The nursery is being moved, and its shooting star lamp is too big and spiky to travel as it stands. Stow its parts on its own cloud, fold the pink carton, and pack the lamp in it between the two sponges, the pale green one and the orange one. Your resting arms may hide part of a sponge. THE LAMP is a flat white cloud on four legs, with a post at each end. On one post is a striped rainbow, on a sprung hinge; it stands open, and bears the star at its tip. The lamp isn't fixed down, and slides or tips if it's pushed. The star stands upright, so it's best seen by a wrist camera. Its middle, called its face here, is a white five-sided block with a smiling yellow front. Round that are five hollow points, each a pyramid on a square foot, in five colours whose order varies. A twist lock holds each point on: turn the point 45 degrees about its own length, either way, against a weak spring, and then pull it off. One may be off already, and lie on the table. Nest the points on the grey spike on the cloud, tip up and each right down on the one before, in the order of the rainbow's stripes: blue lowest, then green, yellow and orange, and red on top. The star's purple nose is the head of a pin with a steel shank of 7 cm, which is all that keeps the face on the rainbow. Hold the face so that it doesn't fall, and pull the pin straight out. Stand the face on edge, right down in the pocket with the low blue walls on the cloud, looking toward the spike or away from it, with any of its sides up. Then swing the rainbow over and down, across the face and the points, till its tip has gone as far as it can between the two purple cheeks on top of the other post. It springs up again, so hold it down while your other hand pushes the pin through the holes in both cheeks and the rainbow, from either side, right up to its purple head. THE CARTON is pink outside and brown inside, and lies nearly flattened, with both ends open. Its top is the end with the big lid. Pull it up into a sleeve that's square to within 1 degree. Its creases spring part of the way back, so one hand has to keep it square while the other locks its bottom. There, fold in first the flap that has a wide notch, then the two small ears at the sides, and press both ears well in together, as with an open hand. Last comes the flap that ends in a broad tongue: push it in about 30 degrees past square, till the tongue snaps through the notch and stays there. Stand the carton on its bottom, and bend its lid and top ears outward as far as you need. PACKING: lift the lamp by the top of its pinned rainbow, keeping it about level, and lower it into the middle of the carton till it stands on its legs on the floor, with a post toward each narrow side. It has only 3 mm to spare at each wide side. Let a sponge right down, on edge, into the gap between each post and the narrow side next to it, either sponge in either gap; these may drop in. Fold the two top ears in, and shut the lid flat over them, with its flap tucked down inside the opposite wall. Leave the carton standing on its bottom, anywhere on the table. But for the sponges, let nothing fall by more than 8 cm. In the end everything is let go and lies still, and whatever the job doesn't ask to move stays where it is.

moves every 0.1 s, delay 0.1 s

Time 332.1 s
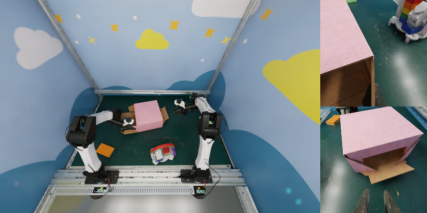C550 R530669376414551505507501600020 L454687346588547488487500401003

L497502522
L496502518
L496502511
L496502510
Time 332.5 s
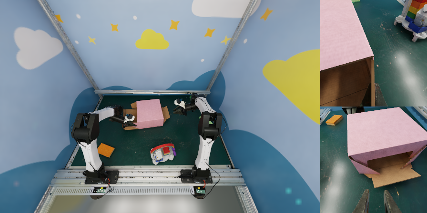C550 R530669376414551505507501600020 L454687351587547488486500401003

L496503510
L496503512
L496503512
L496503512
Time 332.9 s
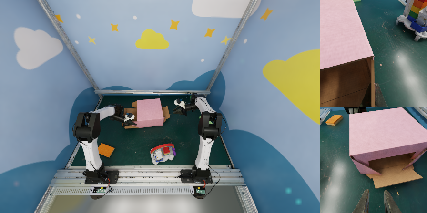C550 R530669376414551505507501600020 L454687354587547488486501401003

L496503510
L496503507498499498498
L496503505498499498498
L497503504498499498498
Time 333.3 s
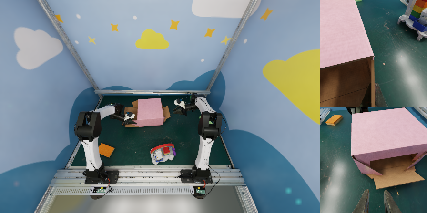C550 R530669376414551505507501600020 L454687355587547488486501401003

L497503504498499498498
L497503503498499498498
L497503504498499498498
L497503504498499498498
L497503504498499498498
L497503504498499498498
L497503503498499498498
L497502502
L498501501
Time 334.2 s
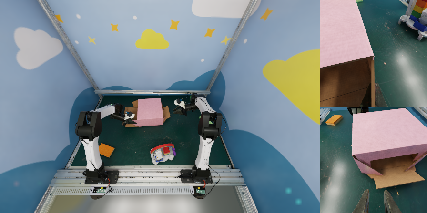C550 R530669376414551505507501600020 L453687356588546488486500401003

hold
hold
R504512508503501502492 L499501500498500500498
R509524517506502503492 L500502500498500501498
R509525516505502503493
